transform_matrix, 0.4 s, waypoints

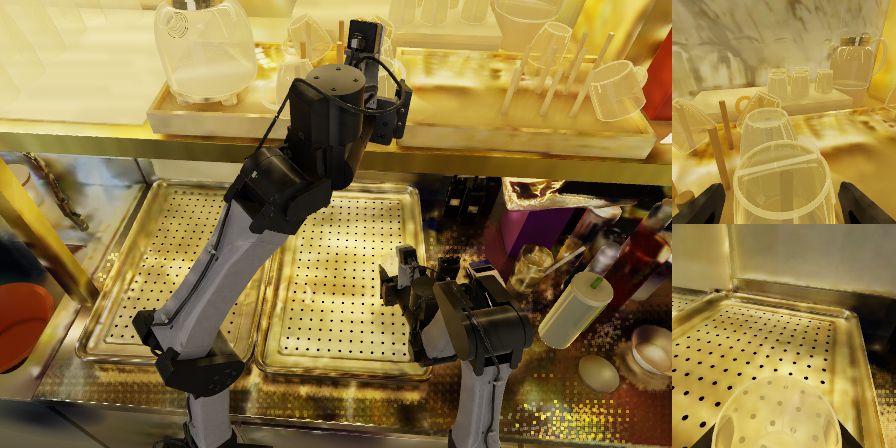R 427 -104 119, 93 30 -20, 30 -95 0, 60. L 357 -18 632, 97 -23 1, -23 -97 -3, 77. Camera -184 -6 940, 67 4 -74, 7 -100 1
right matrix: 0.189 0.302 0.934 0.427 0.063 -0.953 0.295 -0.104 0.980 0.003 -0.199 0.119; gripper: 0.060
left matrix: -0.016 -0.228 0.974 0.357 -0.029 -0.973 -0.228 -0.018 0.999 -0.032 0.009 0.632; gripper: 0.077

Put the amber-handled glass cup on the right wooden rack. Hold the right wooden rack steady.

right matrix: 0.205 0.276 0.939 0.345 0.061 -0.961 0.269 -0.144 0.977 0.002 -0.214 0.198; gripper: 0.054
left matrix: -0.026 -0.214 0.976 0.305 -0.013 -0.977 -0.214 -0.007 1.000 -0.019 0.023 0.636; gripper: 0.078
